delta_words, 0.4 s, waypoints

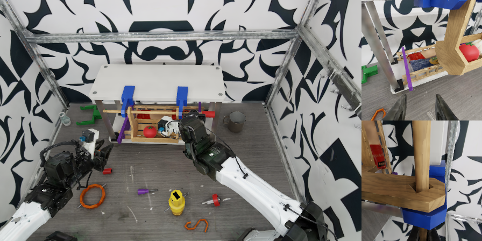R 41 553 485, 3 25 97, 2 -97 25, 9. L -273 648 423, 38 26 89, 92 2 -40, 39. Camera 889, 0 77 63, 100 1 0

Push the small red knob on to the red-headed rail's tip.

R right 0 tipaway 0 close 9 L left 11 down 66 near 4 tipnear 5 cw 21 tipleft 6 open 1
